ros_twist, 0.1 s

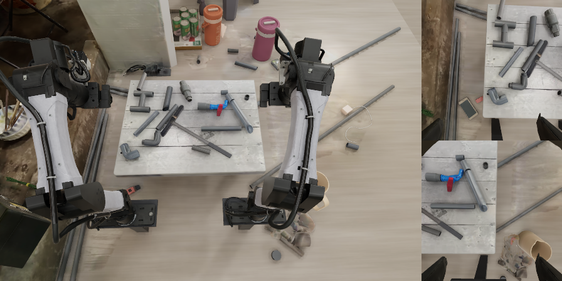R 271 -274 588, 45 0 -89, -1 -100 0, 92. L 271 275 598, 49 0 -87, 2 -100 1, 92. Camera -178 -49 1177, 47 -3 -88, -3 -100 2

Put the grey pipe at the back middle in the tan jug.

right_twist: {linear: {x: 0.007, y: 0.012, z: -0.023}, angular: {x: 0.01, y: -0.08, z: 0.19}}
right_gripper: {position: 0.092}
left_twist: {linear: {x: 0.009, y: -0.020, z: -0.025}, angular: {x: -0.02, y: 0.00, z: -0.02}}
left_gripper: {position: 0.092}
